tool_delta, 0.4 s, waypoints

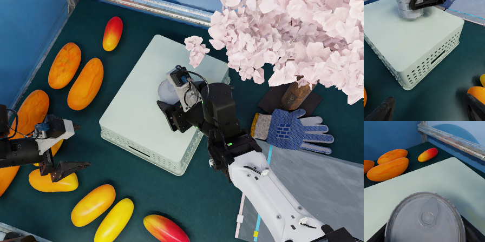R -20 634 314, -59 44 68, 77 4 64, 73. L -241 656 194, 79 55 28, 34 -1 -94, 91. Camera 762, 0 93 36, 100 0 0

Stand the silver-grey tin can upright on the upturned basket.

R536506503497510496460 L500500500500500500501
